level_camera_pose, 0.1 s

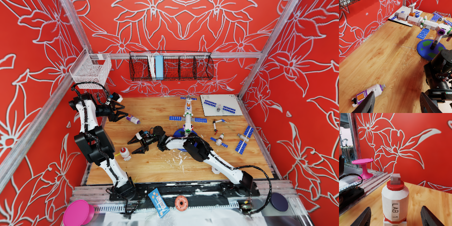R -222 762 363, -86 -9 -50, -51 -1 86, 68. L -257 600 513, 75 50 44, 50 1 -87, 61. Camera 863, 0 77 64, 100 -1 0
R445691341414491450449499586068 L436650378575550544550501413061

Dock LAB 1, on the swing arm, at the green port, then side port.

R444691341413490451451500587068 L436650378575550544550501413062
